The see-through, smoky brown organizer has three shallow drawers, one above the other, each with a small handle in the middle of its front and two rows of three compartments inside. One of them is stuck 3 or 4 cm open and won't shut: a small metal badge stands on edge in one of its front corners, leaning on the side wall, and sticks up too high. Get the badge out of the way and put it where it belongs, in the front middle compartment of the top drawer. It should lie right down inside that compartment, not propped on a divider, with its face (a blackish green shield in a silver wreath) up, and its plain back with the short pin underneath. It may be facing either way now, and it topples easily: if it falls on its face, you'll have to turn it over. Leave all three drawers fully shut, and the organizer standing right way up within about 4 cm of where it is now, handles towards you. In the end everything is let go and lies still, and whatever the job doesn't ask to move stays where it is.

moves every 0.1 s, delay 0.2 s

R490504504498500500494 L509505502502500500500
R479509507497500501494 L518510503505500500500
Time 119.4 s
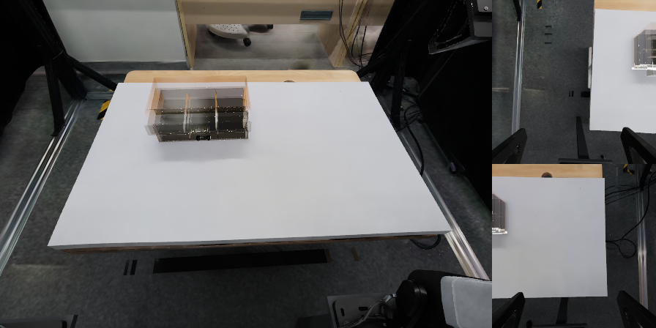C555 R569541322499586550600498506095 L389541311497590544599498511094

R469514512495500501485 L529515504508500501493
R467518514494502501488 L533513505512499501493
R467519516493503501494 L532510508514497501495
R479514512495504501500 L519504510512495501500
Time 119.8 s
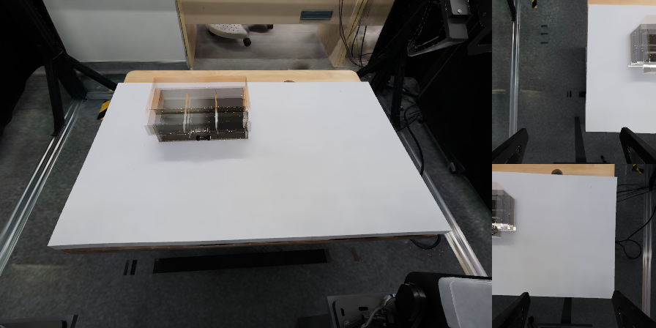C555 R561544324495588547599499511081 L396547311499589545600497507090

R479513512496505501488 L519505512512494500494
R475512513496505501488 L522508513513494500495
R467515515495504501493 L530513511514495501500
R473512514496503500500 L522507509513495500500
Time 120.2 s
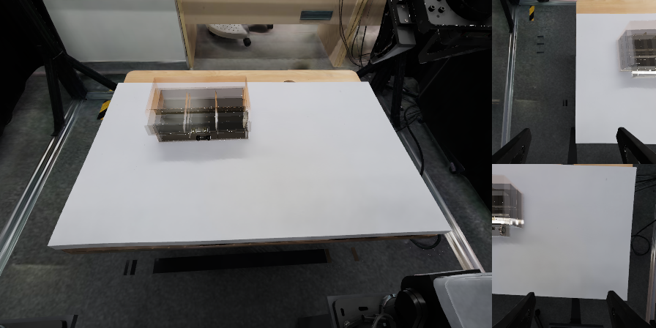C555 R551549327494591541599502511070 L406552313499585553600498506085

R475508515497504500488 L520504512514493500494
R473505516498504501488 L522505513515493500494
R466507517498503501493 L529510512515495500500
R474508514498503501500 L522506511513495499500
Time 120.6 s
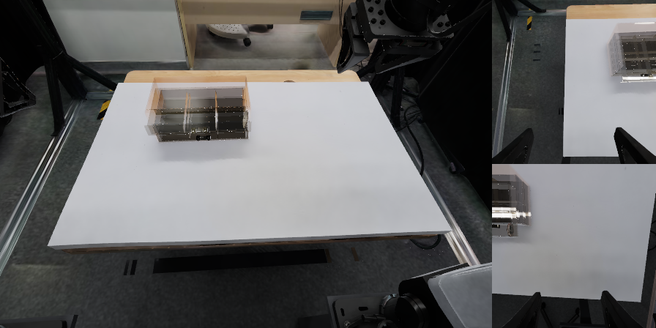C555 R541555331493594534599503512058 L416558314498580560600498505080

R474509514497503501487 L520504512514493499494
R472508515497503501488 L523503513516493499494
R465509517496502501493 L530509512516494499500
R471509512496502500500 L522507511513494499500
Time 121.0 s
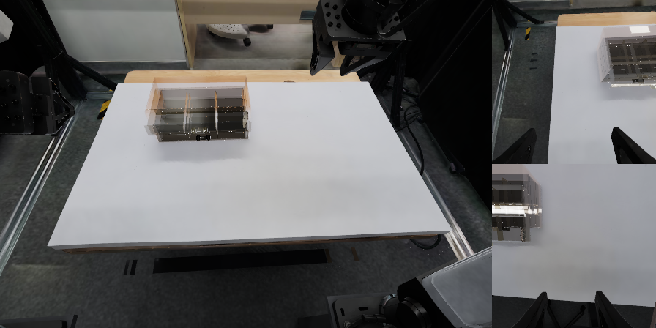C555 R531559335492595530599505511046 L426563316498574567600499504075

R472512510495502500487 L521507513513493499495
R472512509494502501487 L524506513514494499495
R466514510493502501493 L531511512515495499500
R473513506493501501500 L523508510513495499500
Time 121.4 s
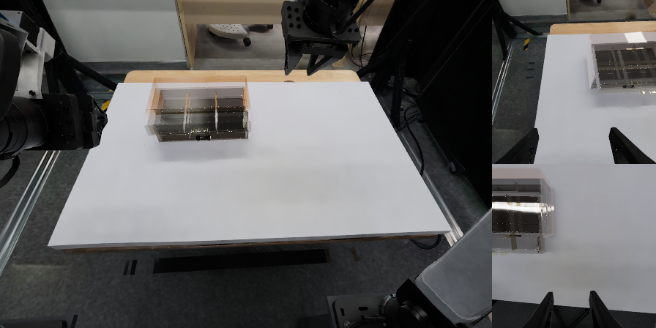C555 R520563340491596526599507512034 L436568317497567574600499504070

R474519502494502500500 L523507511514494498494
R475522500495502500500 L526506512515494498494
R470525502497501500500 L533511512516496499500
R476521504 L523508509512496499500
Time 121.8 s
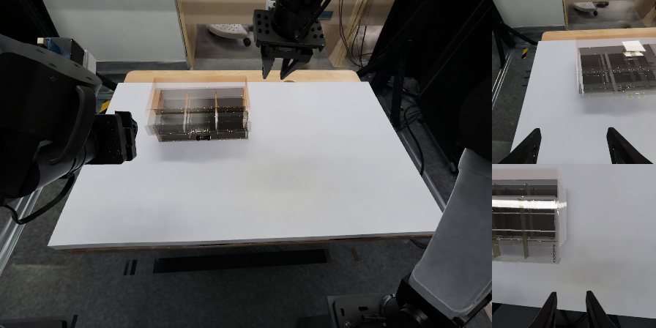C555 R510568343490597521599508511031 L446574319497560580600500504065

R482518505 L522506510513495498494
R487516504 L526505511514495497494
R487519503 L533513511515496498500
R490519501 L523510508512496499500
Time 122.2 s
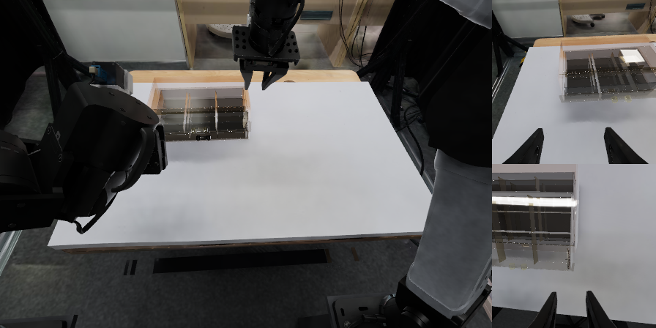C555 R503574344489597520599509512031 L455579321497552586600500504060

R494515501 L520508509509496498500
R498510501 L518505509507496497500
R501507500 L520508509505497497500
R501507499 L521507508504497497500
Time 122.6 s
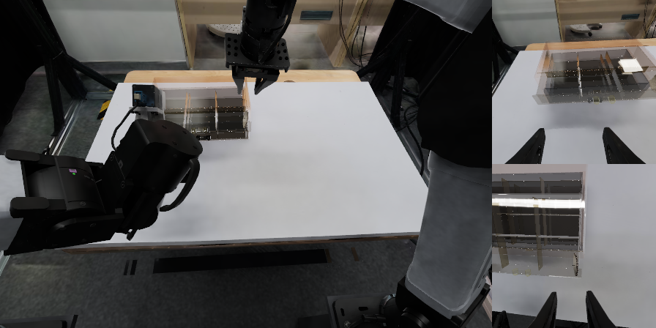C555 R500577344488597520599510511031 L464586323496545589600501504058

R501507499498501498500 L518502508505497497500
R502506499 L512497506504497497500
R501505499 L509498505504497498500
R502502499 L508498504503497498500
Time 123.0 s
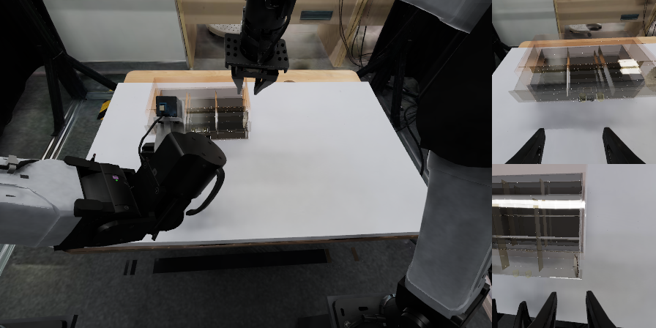C555 R500578344488597520599510510031 L469591325496544590600500505058

R502500498 L509500505503498499500
R502499498 L509502504502498499500
R501499498 L508501504503498500500
R501499498 L509501504503498500500
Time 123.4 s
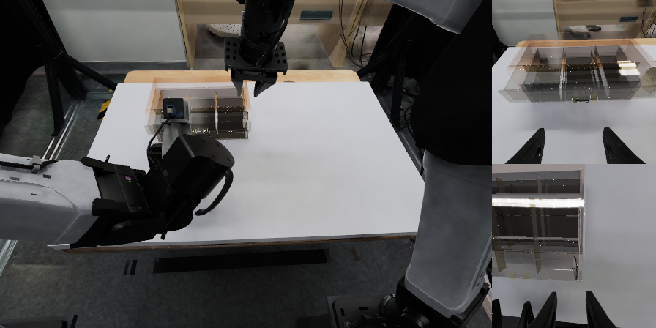C555 R500579345489598519599509510031 L472592326496544590600499505058

L508500503503498500500
L505498503502498499500
L503496502502498499500
L502496502502498499500
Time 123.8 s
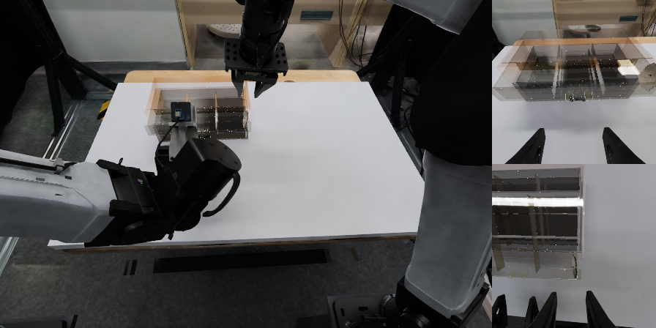C555 R500579344490598519599508510031 L474594326496543590600499505058

L502496502
L502496502
L501497502
hold
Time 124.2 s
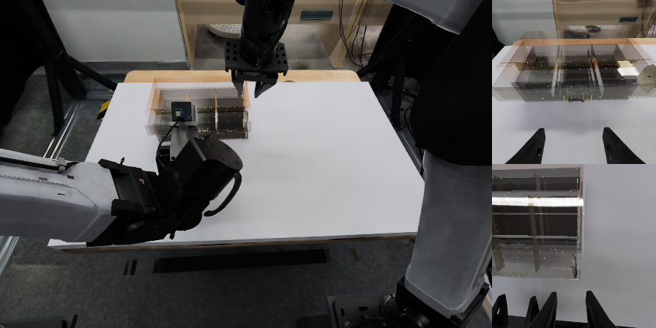C555 R500579344490598519599508510031 L474594326496543590600498506058

hold
hold
hold
hold
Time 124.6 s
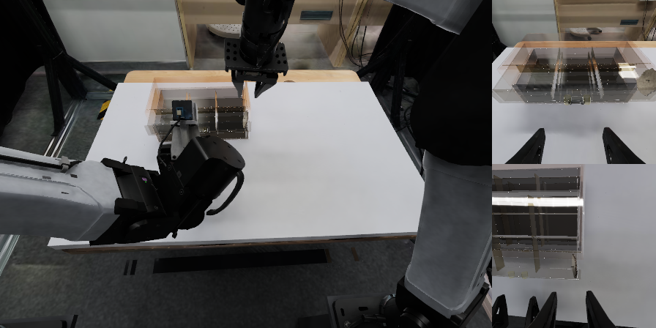C555 R500579344490598519599508510031 L474593327494542591600498507058

R501509499
R501517498
R501518499502501501500
R498510504504501503500
R495501508507501504500
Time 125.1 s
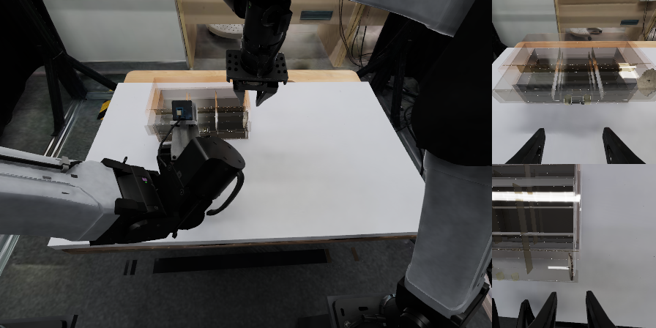C555 R501585342493599515599506510031 L474593327494542591600498507058

R494497509507501504500
R495496508507500504500
R495497507506500503500
R495497507505500503500
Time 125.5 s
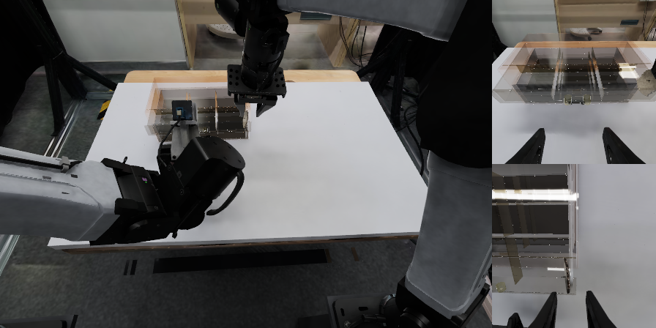C555 R501590342493599515599506509031 L474593327494542591600498507058

R495497507505500503500
R495499507504500503500
R496499506504500502500
R497496505503500502500
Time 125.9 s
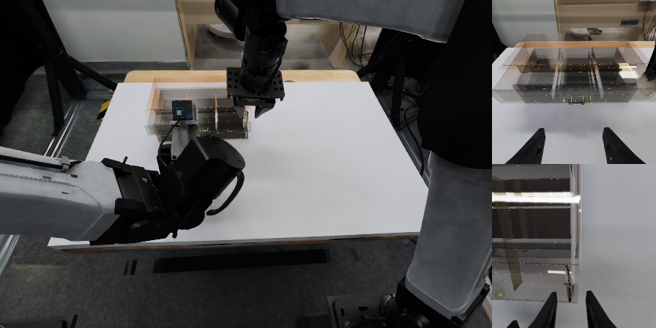C555 R501592343492598517599507509031 L474593327494542591600498507058

R497496505503500502500
R498496504503500502500
R498496504503500502500
R498496503
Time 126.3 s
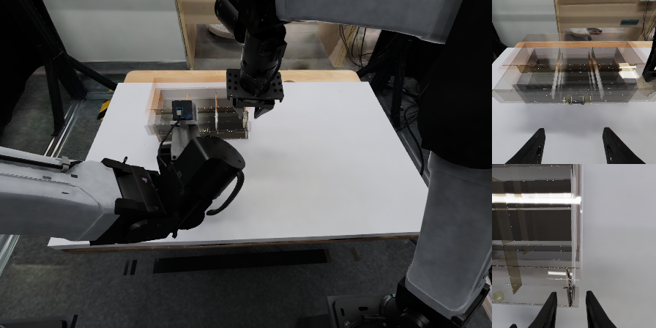C555 R501592343491598518599507509031 L474593327494542591600498507058

R498494503
R498494503
R499494501
R500496500
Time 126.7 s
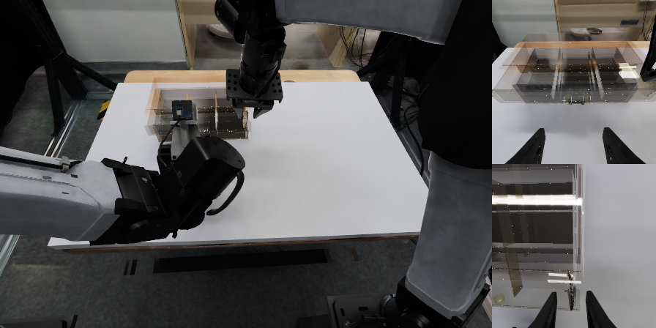C555 R500593344491598519599508509031 L474593327494542591600498507058

R500498500
hold
hold
hold
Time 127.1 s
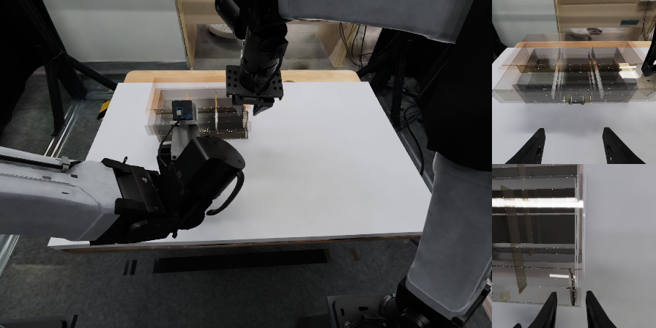C555 R500591344490597521599509509031 L474593327494542591600498507058

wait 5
R501503500
R501505500
R501505500
R500504500
R500502501500500500495
R500501501500500500495
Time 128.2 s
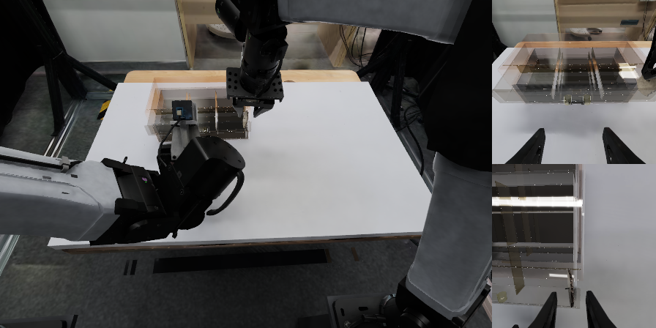C555 R500592344490597520599508509031 L474593327494542591600498507058

R500501501500500500490
R500501501500500500490
R500501501500500500490
R500501501500500500491
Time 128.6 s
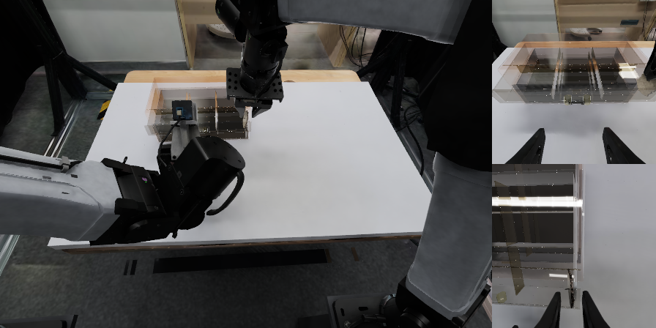C555 R500592344490597520599508509021 L474593327494542591600498507058

R500501501500500500492
R500501501500500500494
R500501501500500500495
R500501501500500500495
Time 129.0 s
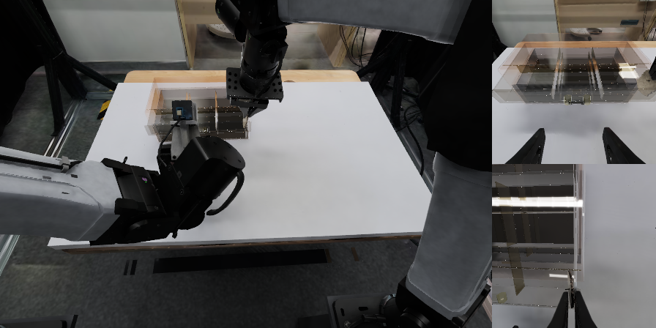C555 R500592344490597520599508509007 L474593327494542591600498507058

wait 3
R500501500500500500505
R500498496
R501495492
R501486491
R502476490
